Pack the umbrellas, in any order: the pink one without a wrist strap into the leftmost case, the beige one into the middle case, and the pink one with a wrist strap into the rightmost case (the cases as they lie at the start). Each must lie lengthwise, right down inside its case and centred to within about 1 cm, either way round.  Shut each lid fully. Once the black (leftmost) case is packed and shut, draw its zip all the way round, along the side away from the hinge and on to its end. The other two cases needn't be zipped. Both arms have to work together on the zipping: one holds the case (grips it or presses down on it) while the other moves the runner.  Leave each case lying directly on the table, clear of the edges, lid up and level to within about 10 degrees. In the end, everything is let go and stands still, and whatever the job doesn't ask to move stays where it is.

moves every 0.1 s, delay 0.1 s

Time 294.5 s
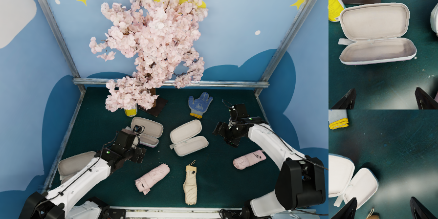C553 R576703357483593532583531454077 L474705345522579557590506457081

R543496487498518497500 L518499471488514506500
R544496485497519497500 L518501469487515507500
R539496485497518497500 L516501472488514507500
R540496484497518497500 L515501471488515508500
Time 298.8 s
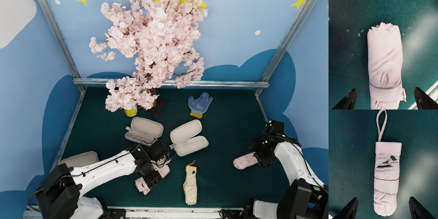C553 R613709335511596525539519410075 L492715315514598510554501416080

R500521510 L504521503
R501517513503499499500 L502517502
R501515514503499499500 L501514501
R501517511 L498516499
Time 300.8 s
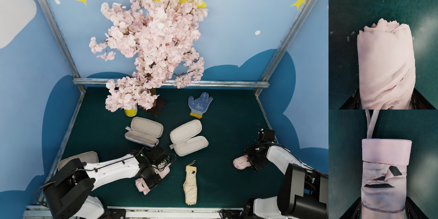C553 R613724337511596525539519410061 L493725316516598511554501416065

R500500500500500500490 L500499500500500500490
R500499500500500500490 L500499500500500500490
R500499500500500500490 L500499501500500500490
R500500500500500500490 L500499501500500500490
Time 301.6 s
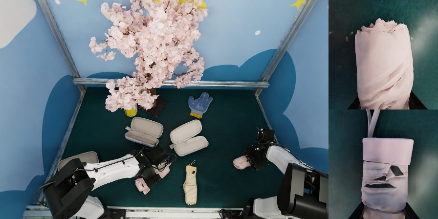C553 R613724337511596525540519410046 L493725316516598511554500416052

R500500500500500500495 L500499500500500500505
R500500500500500500505
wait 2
R496478503 L494479504
R492457505 L488458508501501501500
R479443514 L475446515501503502500
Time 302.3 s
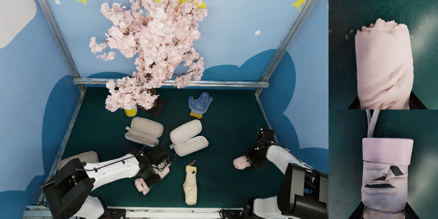C553 R612723337510597523540518410046 L492723316514599509554500416052

R470437522502501500500 L463442522502504501500
R463455520 L454459518500506502500
R463474513498504501500 L452476510498508504500
R465489508495505501500 L456486505496510504500
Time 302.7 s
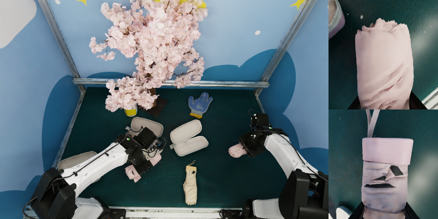C553 R602706346509596528544521413046 L481708325512598513556503417052

R480495504496505500500 L474489502498510501500
R479493509499505499500 L476489506500510499500
R475492512501505499500 L473491508501510498500
R466492517501504499500 L465491511501509497500
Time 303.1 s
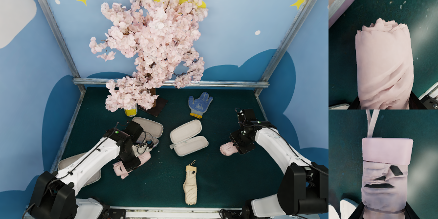C553 R592706348509597522543517411046 L469707327508599507552502414052

R475493514502504500500 L475491509502508497500
R477493513502505499500 L477491507502510497500
R474493512502505498500 L474491507502510496500
R465492515502504498500 L466492508502509496500
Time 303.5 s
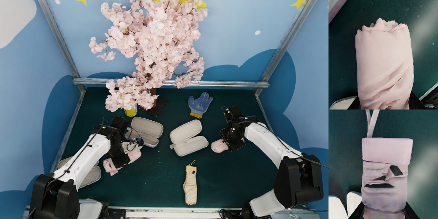C553 R582706351509597522542516411046 L458706330507600505549501413052

R473493512502503499500 L475493507502508497500
R476493509502504499500 L477494505502510497500
R474493508502505499500 L473495504501510496500
R466493510503504498500 L464496504500509495500
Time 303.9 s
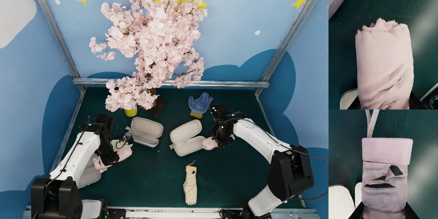C553 R571706354509597522543516411046 L447705332508600505546501411052

R473494509503503499500 L474497503500508496500
R474494507502504499500 L477497502501510496500
R473493507502504499500 L475497500502510495500
R466493509503504498500 L465496500502509494500
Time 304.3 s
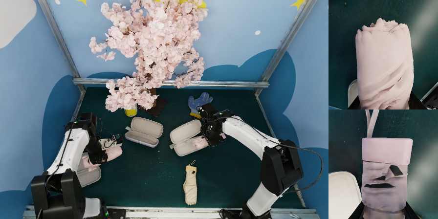C553 R560706356509597523542517411046 L435705333509599504543499410052

R473494505503502499500 L475497501502508495500
R474494503503503498500 L477497500502510495500
R474494503502504498500 L475497498503510494500
R468494506503504498500 L469496497503508494500
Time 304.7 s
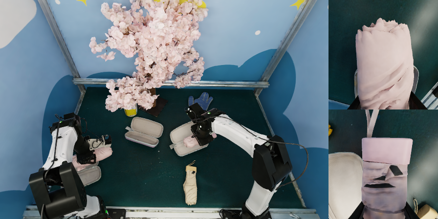C553 R549706357509597524543518411046 L424705333511599503539499408052

R473495504502503499500 L475496497503507495500
R488495502502503498500 L483497497503508495500
R502494501501503497500 L488497496503508494500
R507494502501503497500 L487497496503506494500
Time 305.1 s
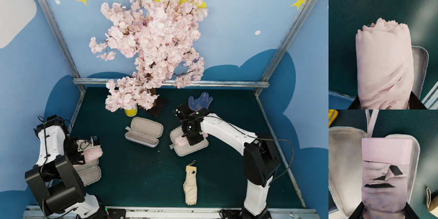C553 R539706358508596525542519412046 L413705332513599504536499407052

R506494504501503498500 L489497497503505495500
R505494505502502498500 L493497498503505495500
R505494504502502498500 L497496498502504495500
R504495504 L498497498502503495500
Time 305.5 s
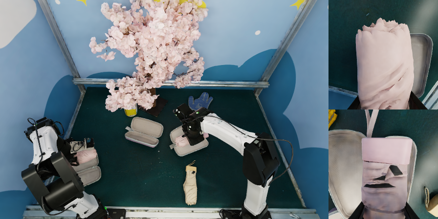C553 R540705358510596525541519411046 L408705331514599505533500406052

R503497502 L498497498502503495500
R502498501 L498497498502502495500
L497497499502502495500
L500497500502502495500
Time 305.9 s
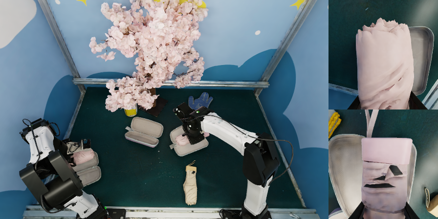C553 R540704359511596526541520411046 L405705330515599505531500405052

L503497500502501495500
L506497500502501495500
L507497500502501495500
L507497500501500495500
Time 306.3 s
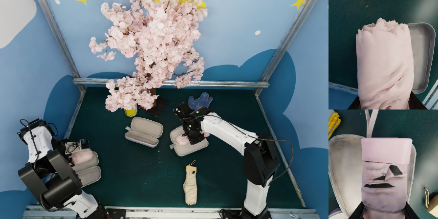C553 R540704359512596526541519411046 L404705330515599505530500405052

L506497500501500495500
L505497500501500496500
L504498500
L503499500
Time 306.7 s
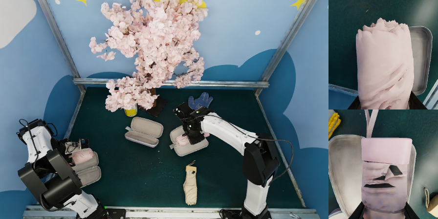C553 R541704359512596526541519411046 L405705330518598506530500405052

hold
hold
hold
hold
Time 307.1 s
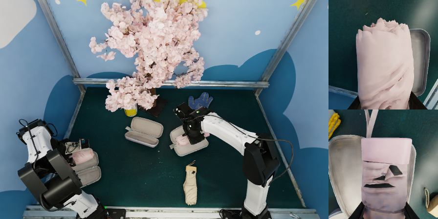C553 R541704359512596526541519411046 L406704330520598506530500405052

R500516500 L500513500500497501500
R500530501 L500525499500494501500
R501530500 L500526499500494500500
R500530500 L499527500500495501500
R498526502 L497526504501496502500
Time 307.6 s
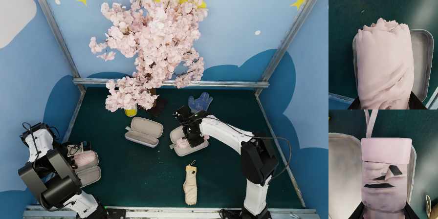C553 R542711358513596524541517410046 L406709329520598505532499405052

R498519502 L497522503501497501500
R499520500 L497522505
R499519499 L496521507
R500517498 L497519506
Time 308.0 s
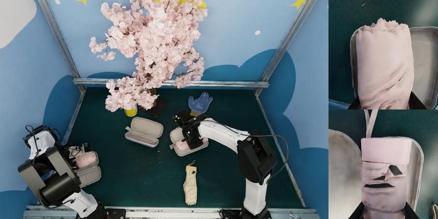C553 R541717358512596525541518410046 L405715330520598506533499406052

R500515497 L499518506
R500513497 L499515506
R500511496 L500513505
R501509495 L500513505
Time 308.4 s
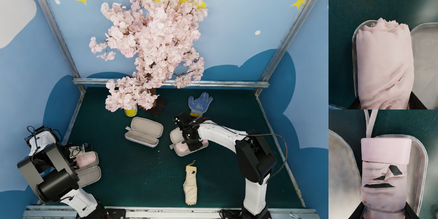C553 R542720358512596526541519411046 L404718332519598507534500406052

R501507495 L500512505
R500506495 L501511504
R500505495 L501510505
R500505494 L501510506
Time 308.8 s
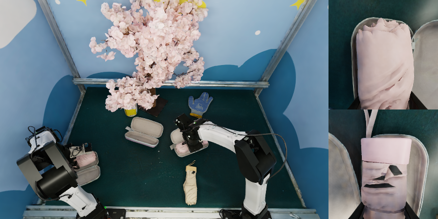C553 R542722357512596526540519411046 L403720333519598507535500406052

R501504494 L501509505
R501503495 L501507504
R500502496 L501505503
R500502495 L502505503
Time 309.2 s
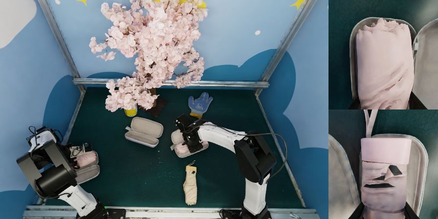C553 R542722357512596526540519410046 L403722333520598507535499406052

R500502495 L502505503
R501501496 L502505503
R501500497 L502504502
R500500497 L502504500
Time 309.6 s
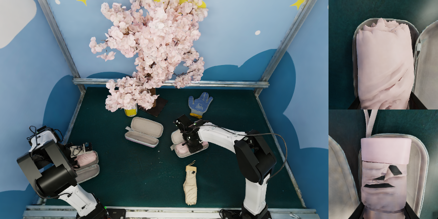C553 R542723357512596526540520410046 L403722334519598508535500406052

R500500497 L502503499
R500500498 L502502498
R500500498 L502501498
R500500498 L502500498
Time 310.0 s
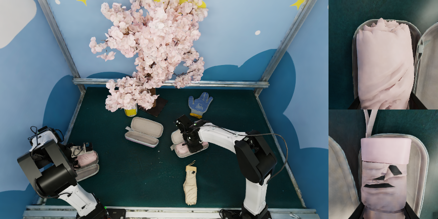C553 R542723357511596527540520411046 L403723334519598508536500407052

R500500498
R500500498
R500500498
R500500498
R500500498
R500500498 L501498499
R500500498 L502495499
R500500498 L504496498
R501500498 L505497497
R501500498 L503498498
R501500498 L502500498
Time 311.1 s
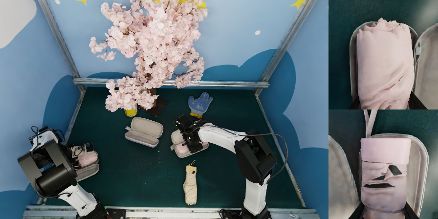C553 R542723357512596527540520411046 L404723334519598507535499406052

hold
hold
hold
hold
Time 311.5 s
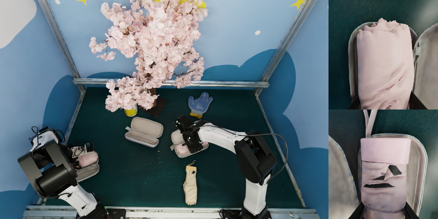C553 R542723357512596527540520411046 L404723334519598507535500406052

hold
hold
hold
hold
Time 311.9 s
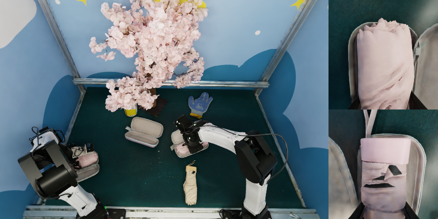C553 R542723356512596526540520411046 L404723334519598507536500407052

L496499512
L491499523
L490499523
L485499528
L484500529502499502500
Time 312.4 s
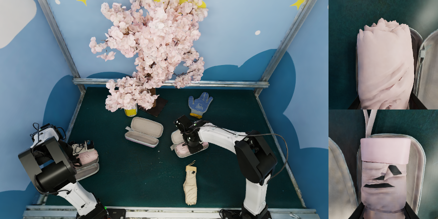C553 R542723356512596526540520411046 L404723337520598505536498407052

L483500531502500502500
L486500525503500502500
L487500522503500502500
L487501519502500502500
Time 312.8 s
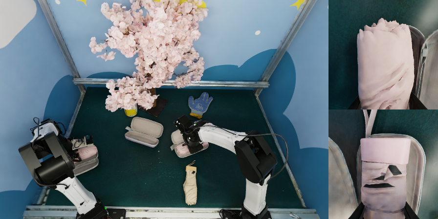C553 R542723356512596526540519411046 L402723343521598505536497407052

L486500521502500502500
L487500521503500503500
L488501520503500503500
L488501519502500502500
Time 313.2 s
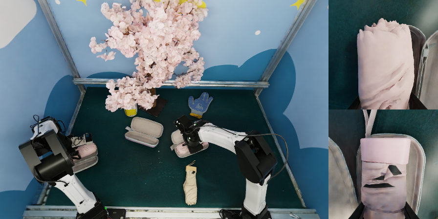C553 R542723356512596526540519411046 L401723346521598505536497407052

L487501520502500502500
L488501518502500503500
L490501514502501503500
L491501511502501502500
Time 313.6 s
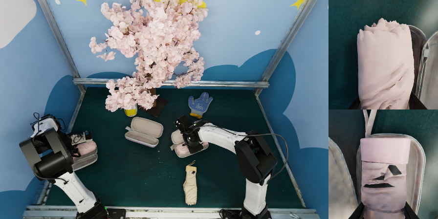C553 R542723356512596526540519411046 L400723348521598505537497407052

L490501511502501503500
L490501511502501503500
L490500511503501503500
L491501509502501503500
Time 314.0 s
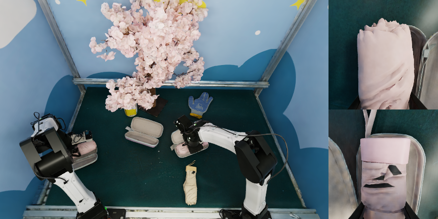C553 R542723356512596526540519411046 L399723349521598506536498407052

L493501506
L495501504
L496501502
L497501501
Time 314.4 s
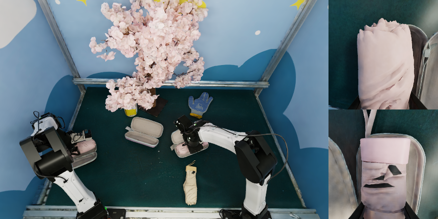C553 R542723356512596526540519411046 L398723351520598507536499407052

L498501500
hold
hold
hold
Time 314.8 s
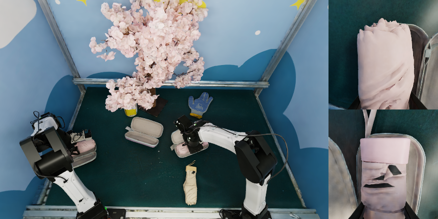C553 R542723356512596526540519411046 L397723352519598507536500407052

hold
hold
L505491486500499499500
L509482474
L509485476
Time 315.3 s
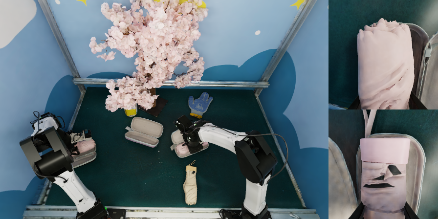C553 R542723356512596526540519411046 L398723351518598508536501407052

L508488482
L503495492
L502500495
L501500496
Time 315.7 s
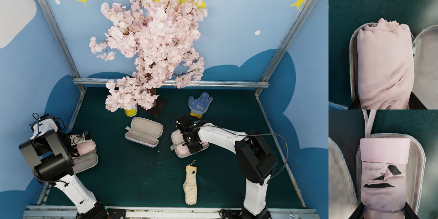C553 R542723356512596526540519411046 L399721348518598508535501406052

L501502498
L500504499
L500504499
L500504500
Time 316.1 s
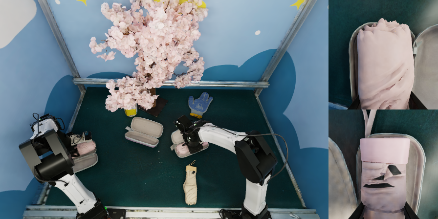C553 R542723356512596526540519411046 L399722348518598508535501406052

L500503501
hold
hold
hold
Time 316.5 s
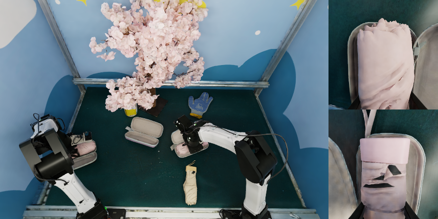C553 R542723356512596526540519411046 L398723349518598507535501406052

hold
R499500500500500500514 L500500500500498499514
R500500500500500500512 L500500500500498499511
R500500500500500500507 L501500499500499499506
L501500498
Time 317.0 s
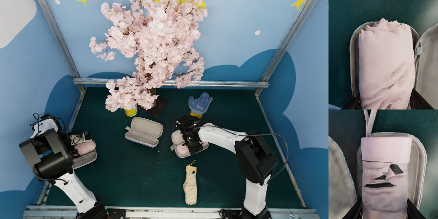C553 R542723356511596526540520411058 L398723349518598508535501406063

R501479500 L501479498
R501458500 L501458498
R496447509501500501495 L505456487499499499495
R491445519503500502495 L511462472499499500495
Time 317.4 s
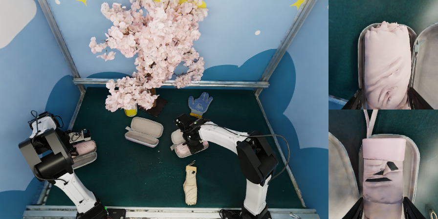C553 R542718356511596525540519410057 L397718350518598508535501406062

R491454522502501502490 L517471458498500500490
R498475513499500499490 L515481465497501500490
R499485516498500498490 L516489465497502501490
R497491520496500497490 L516496462497503501490
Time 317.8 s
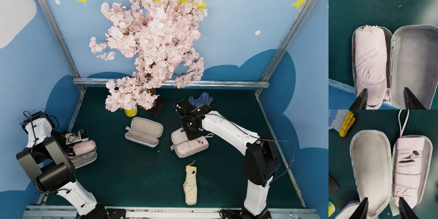C553 R537700363505595532538528412043 L399709343517598509537502407048

R492486529498500498490 L518498454497503502490
R494490522499500499490 L510495467499502503490
R495498523499500499490 L511495468499503504490
R493507527498500499490 L514498465498503504490
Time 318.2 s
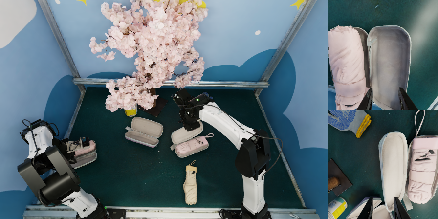C553 R534694371503594533536530412028 L404709332517598508537501407033

R487509539499500500490 L518500457497503504490
R487521540500499500490 L515508462498503504490
R489531534500499500491 L512518468498503504490
R492538528499499500493 L510526473498503503490
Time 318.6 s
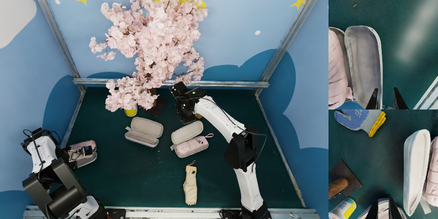C553 R530695382501594534535532412013 L409710322515599506537500407018

R493544522500499500494 L504533484499503504492
R494547518502499501495 L498535493501503505495
R496550513 L495538499502503505495
R497538511 L494528500502503505500
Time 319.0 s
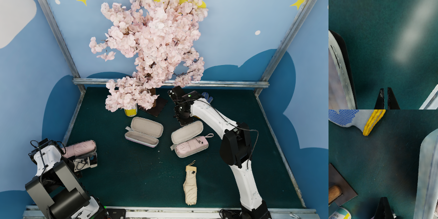C553 R529707385502595531535528411000 L412720316516599504536498407002

R501511502504499501500 L490507510501502504500
R506491490504499501500 L486486520501502504500
R512478477503499500500 L485470525501502504500
R512461474505499502500 L489462522
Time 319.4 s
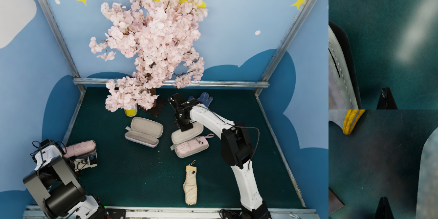C553 R531715381503595530535527410000 L408722321514599506536501407000

R513463471505500502500 L495462518
R513474466504500501500 L497465517496501499500
R509488473 L500477510496500498500
R509498473 L498484514496500498500
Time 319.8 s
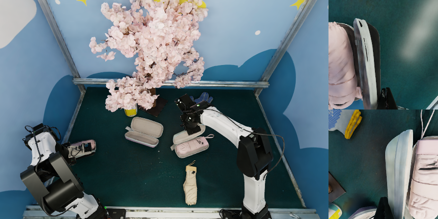C553 R537704370501595532536530411000 L403710330511599509535504406000

R510503472 L497487519496500499500
R509503477 L496489519497501499500
R506506482504501500500 L493495525
R504512488505501501500 L492501527
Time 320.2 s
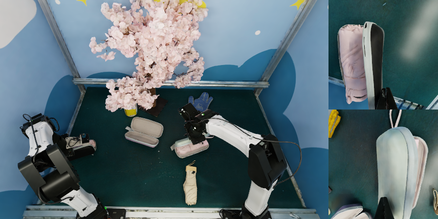C553 R540706360501595530536527411000 L401706337513599507535502406000

R504513492504501500500 L494503522
R503516493504501500500 L495510521
R501518496506501501500 L495515520
R501522495506501500500 L492521525
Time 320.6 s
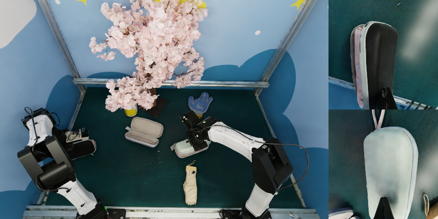C553 R543712354502596529536527411000 L399708344514599505535500406000

R499521499506501500500 L491526527
R496511507507501501500 L492527521
R496508508505501501500 L494525516501501503500
R496508507504501500500 L497515511502501503500
